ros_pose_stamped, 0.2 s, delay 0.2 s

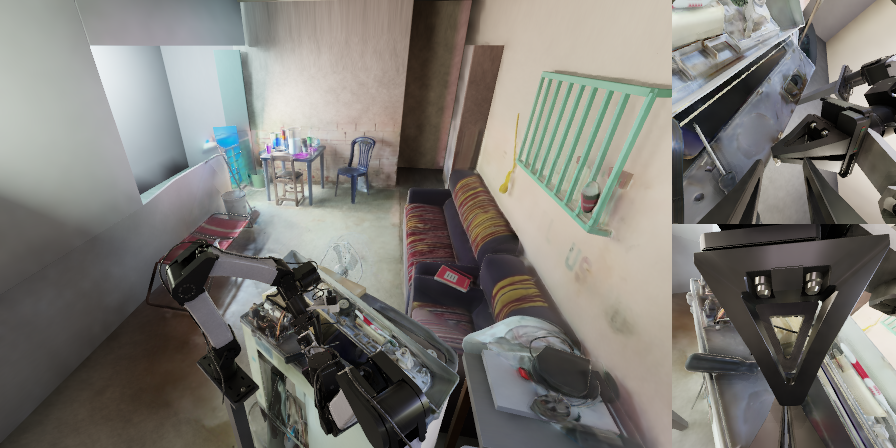R 200 106 90, 66 70 -27, 73 -50 47, 3. L 204 126 112, -5 -75 -66, -70 -45 56, 43. Camera -233 -323 855, 66 57 -49, 66 -75 0
right_pose: {position: {x: 0.2005, y: 0.1061, z: 0.0900}, orientation: {x: -0.630, y: -0.489, z: -0.596, w: 0.093}}
right_gripper: {position: 0.0030}
left_pose: {position: {x: 0.2045, y: 0.1261, z: 0.1124}, orientation: {x: 0.840, y: -0.355, z: 0.135, w: 0.388}}
left_gripper: {position: 0.0431}

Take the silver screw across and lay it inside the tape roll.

right_pose: {position: {x: 0.2005, y: 0.1061, z: 0.0900}, orientation: {x: -0.630, y: -0.490, z: -0.596, w: 0.093}}
right_gripper: {position: 0.0000}
left_pose: {position: {x: 0.2081, y: 0.1271, z: 0.1042}, orientation: {x: 0.845, y: -0.354, z: 0.126, w: 0.379}}
left_gripper: {position: 0.0417}
